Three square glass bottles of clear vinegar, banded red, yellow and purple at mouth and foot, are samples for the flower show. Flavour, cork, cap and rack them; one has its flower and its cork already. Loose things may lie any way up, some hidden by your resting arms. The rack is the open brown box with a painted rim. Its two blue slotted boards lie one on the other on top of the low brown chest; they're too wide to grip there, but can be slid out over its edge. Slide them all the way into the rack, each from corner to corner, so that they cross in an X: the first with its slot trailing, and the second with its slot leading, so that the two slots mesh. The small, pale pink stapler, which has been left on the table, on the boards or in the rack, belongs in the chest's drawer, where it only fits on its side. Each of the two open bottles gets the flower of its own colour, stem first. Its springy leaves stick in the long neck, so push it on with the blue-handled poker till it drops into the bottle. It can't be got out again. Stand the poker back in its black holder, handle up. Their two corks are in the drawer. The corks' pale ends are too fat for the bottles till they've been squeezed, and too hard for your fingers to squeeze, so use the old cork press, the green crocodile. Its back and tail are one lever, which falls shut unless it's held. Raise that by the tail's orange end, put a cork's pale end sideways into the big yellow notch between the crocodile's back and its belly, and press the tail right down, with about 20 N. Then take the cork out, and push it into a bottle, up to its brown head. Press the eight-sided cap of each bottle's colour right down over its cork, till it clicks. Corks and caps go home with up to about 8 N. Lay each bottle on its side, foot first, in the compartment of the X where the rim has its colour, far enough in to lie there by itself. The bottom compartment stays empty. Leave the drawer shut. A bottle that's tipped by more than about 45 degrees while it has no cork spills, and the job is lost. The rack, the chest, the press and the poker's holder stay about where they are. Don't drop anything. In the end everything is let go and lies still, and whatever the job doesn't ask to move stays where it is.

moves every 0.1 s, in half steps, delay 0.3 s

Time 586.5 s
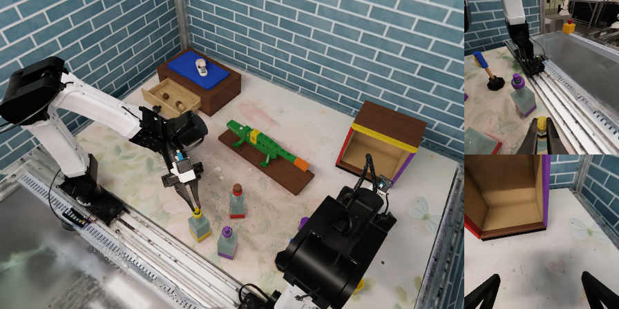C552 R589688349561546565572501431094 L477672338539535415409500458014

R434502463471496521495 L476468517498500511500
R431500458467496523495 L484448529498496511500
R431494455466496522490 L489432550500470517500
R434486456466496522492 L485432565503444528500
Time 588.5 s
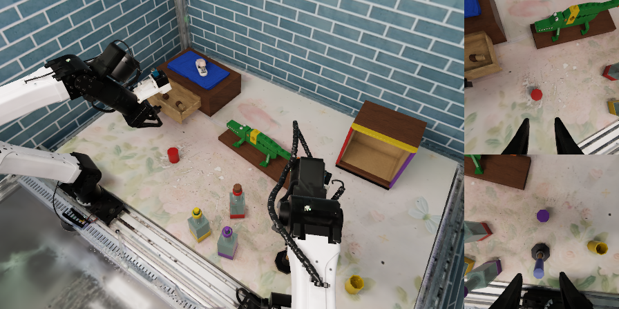C552 R534664319517592536589502454043 L447659400549583525555492417030

R502526482488502501500 L488466531509488499500
R500522483490500500500 L496472518509494499500
R500514486493500500500 L497474510508496497500
R501512487493500500500 L499474508506498498500
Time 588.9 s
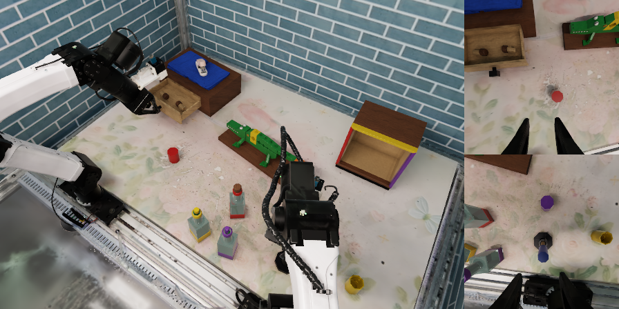C552 R531666315514594531589502455043 L443658411538586534569498428030

R501512487493500500500 L499474508508498497500
R500512486493500500500 L499474508508498497500
R500510486493500500500 L500478507506498498500
R501506487493500500500 L498484504
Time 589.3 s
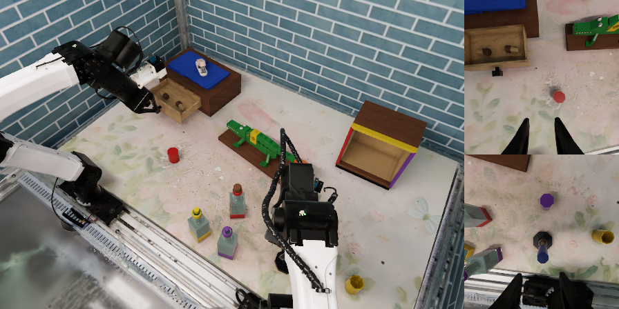C552 R531666315514594531589502455043 L442658411537586534570498428030

R500504490 L498490501
R501502492
R501502494
hold
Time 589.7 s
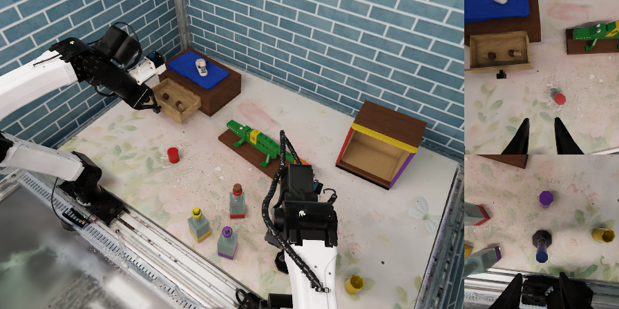C552 R531668314514595529589501455043 L442655412538585536570499429030

hold
hold
hold
hold
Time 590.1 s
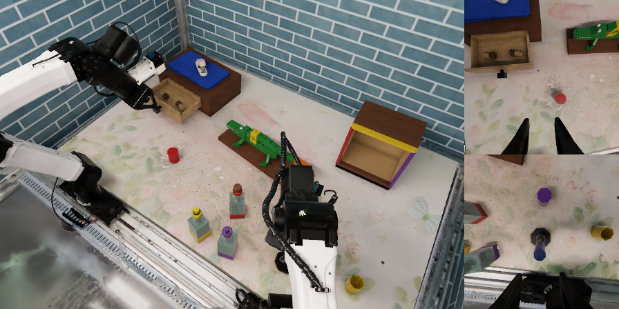C552 R531668314514595528589500455043 L442655412537585537570500429030

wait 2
R502508513507532500500
R507518524513562501500
R509530526509558499500
R510538525506544498500
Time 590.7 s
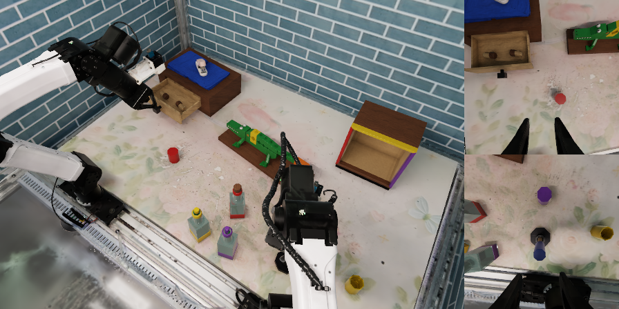C552 R531668313514595527589500454043 L442655412537585537571499429030

R512528516505526497500
R510516510505514497500
R510506510507508495500
R509504509505506494500
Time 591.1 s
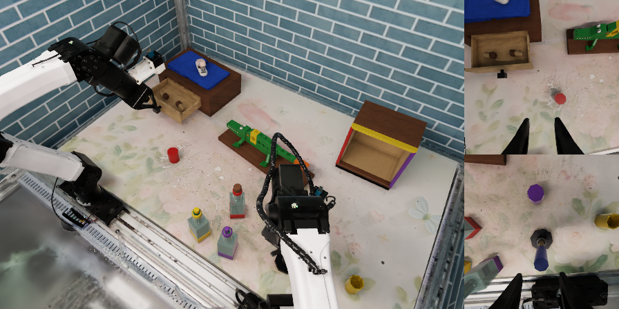C552 R530673315517596523578501437043 L442655412537585537571499429030

R509506509505504494500
R510506510505504494500
R512512514507504495500
R512516516507504495500
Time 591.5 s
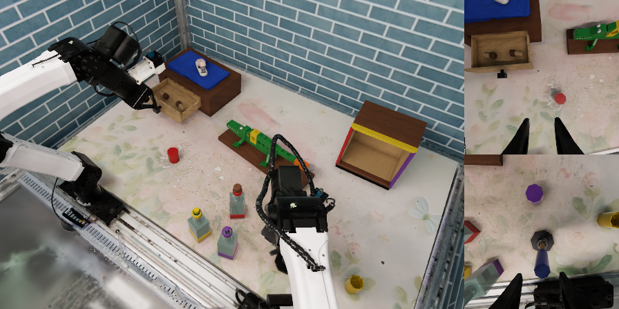C552 R531675316517596523576502435043 L442655412537585537571499429030

R513522511504504495500
R513524508501502494500
R512516506
R510508507
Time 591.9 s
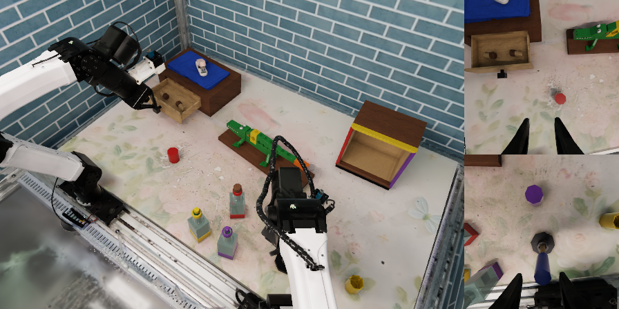C552 R531677316518596523575502434043 L442655412537585537571499429030

R509502509504500495500
R507502507504502495500
R506502505504502495500
R508502504
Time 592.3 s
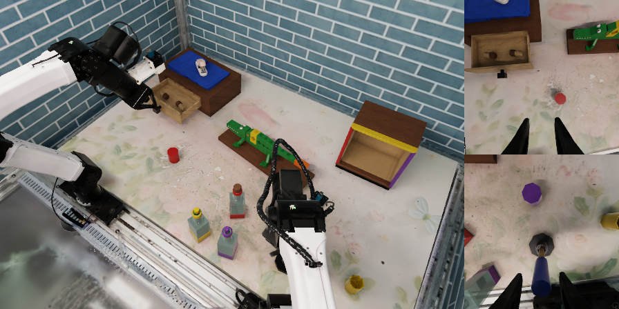C552 R532679317518596522575501434043 L442655412537585537571499429030

R507502503
R507500503
hold
hold
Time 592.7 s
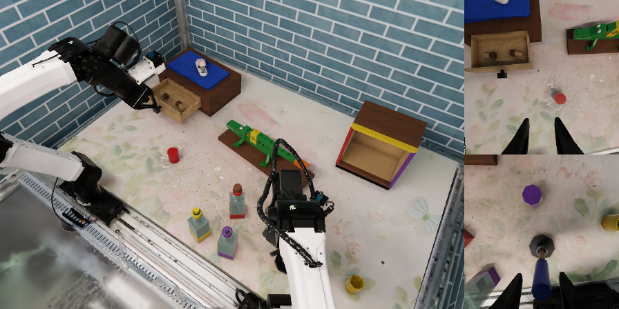C552 R532679317519596523575501434043 L442655412537585537571499429030

hold
hold
hold
R499500498498500501467
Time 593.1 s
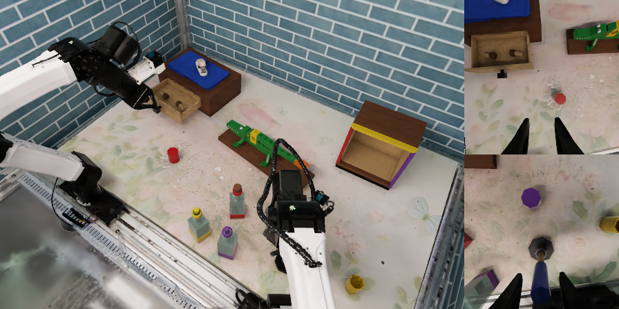C552 R533679317520595523575500434043 L442655412537585537571499429030

R497500500498500501467
R497500500500500500483
R497498500501500502493
R499498498501500502493
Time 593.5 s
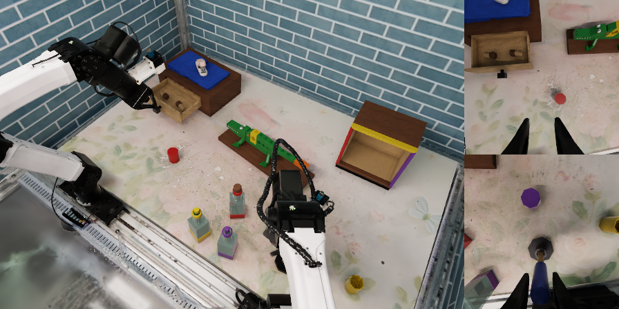C552 R533679317520595523575500434017 L442655412537585537571499429030

R499500498498500501493
R498480487493500500490
R497458475488500501490
R497426478488496501490
R494408482491492501490
R490410475490474503490
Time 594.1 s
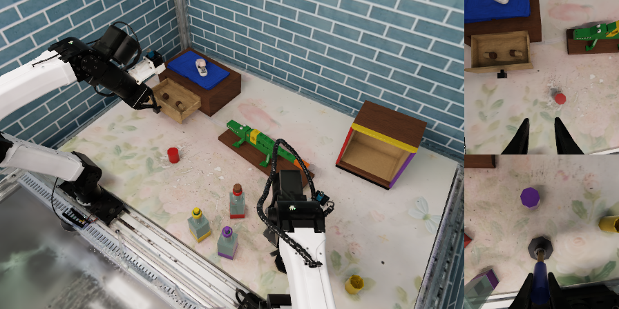C552 R533679317520595522575500433017 L442655412537585537571499429030

R484420464488456504490
R464420457488432504490
R445416458489414505490
R424416473495404506490
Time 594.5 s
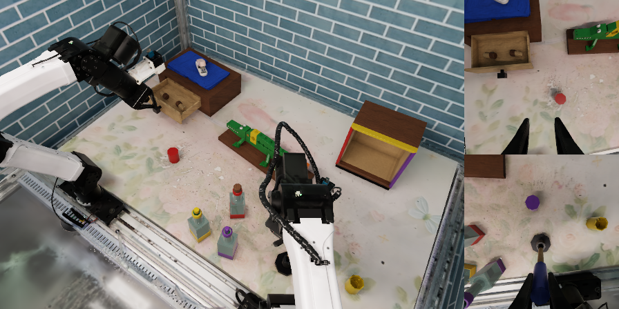C552 R532664316519595523579498439017 L442655412537585537571499429030

R409422486499400506490
R392432503502402506490
R382440520503406505490
R369450540503416505490
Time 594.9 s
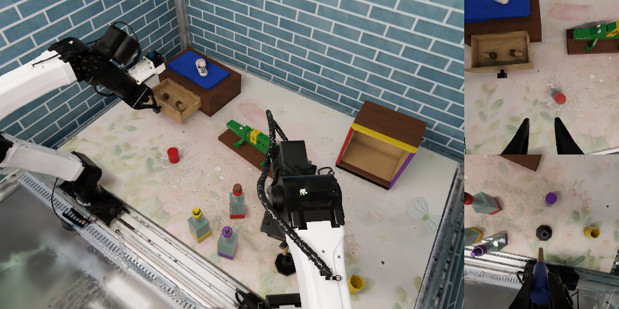C552 R525651313510595528596499471017 L442655412537585537571499429030

R361454553503426505490
R355460569505438507490
R350464582506448508490
R364474585507454510490
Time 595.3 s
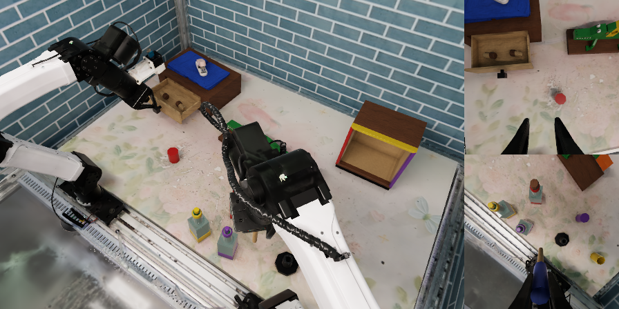C552 R507643317495595530598499520017 L442655412537585537571499429030

R379480579507456510490
R414488566508462511490
R436494555507466510490
R464504528504478509490
